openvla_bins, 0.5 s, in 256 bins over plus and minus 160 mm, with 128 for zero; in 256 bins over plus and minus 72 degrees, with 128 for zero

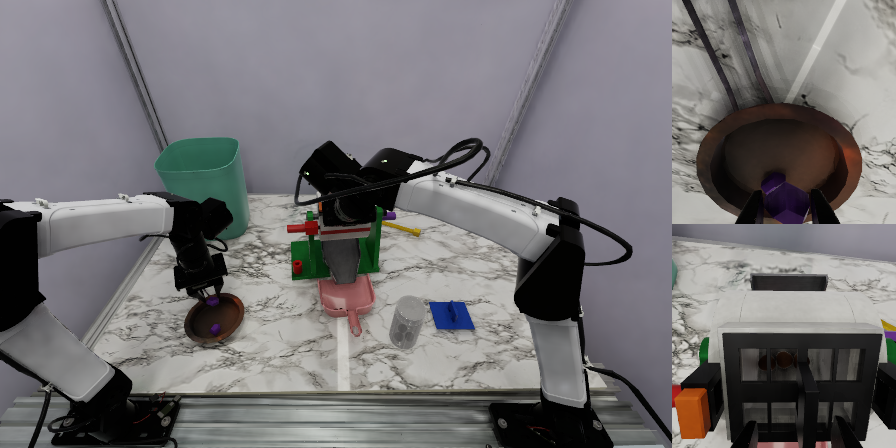R 20 -30 638, -8 3 100, 99 -9 8, 40. L -293 166 676, -2 77 63, 90 -27 35, 26. Camera 636, 1 -77 -64

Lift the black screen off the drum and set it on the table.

128 128 132 128 128 128 52 128 128 128 128 128 128 0
